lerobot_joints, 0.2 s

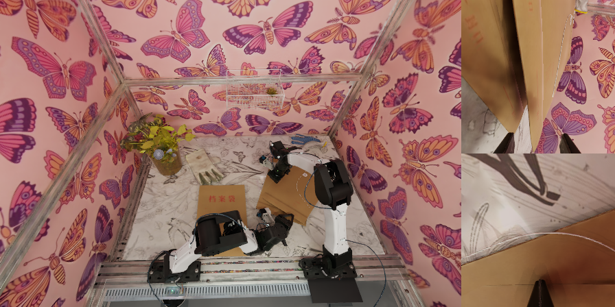R joints 18 125 91 -49 -3 -26, 414 -156 20, 11 11 -99, 70 -71 0, 0. L joints -78 125 54 50 -26 -108, 183 -184 46, 61 -73 -32, 32 -15 94, 40. Camera -126 73 891, 64 0 -77, -2 -100 -2
{"right_j1.pos": 18.2, "right_j2.pos": 124.7, "right_j3.pos": 91.3, "right_j4.pos": -48.9, "right_j5.pos": -3.1, "right_j6.pos": -26.2, "right_grip.pos": 0, "left_j1.pos": -77.9, "left_j2.pos": 125.3, "left_j3.pos": 54.0, "left_j4.pos": 50.4, "left_j5.pos": -25.6, "left_j6.pos": -108.2, "left_grip.pos": 43}

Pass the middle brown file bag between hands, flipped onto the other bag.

{"right_j1.pos": 18.1, "right_j2.pos": 125.5, "right_j3.pos": 91.4, "right_j4.pos": -49.8, "right_j5.pos": -2.6, "right_j6.pos": -26.4, "right_grip.pos": 0, "left_j1.pos": -77.4, "left_j2.pos": 126.2, "left_j3.pos": 55.6, "left_j4.pos": 49.8, "left_j5.pos": -25.1, "left_j6.pos": -108.0, "left_grip.pos": 43}
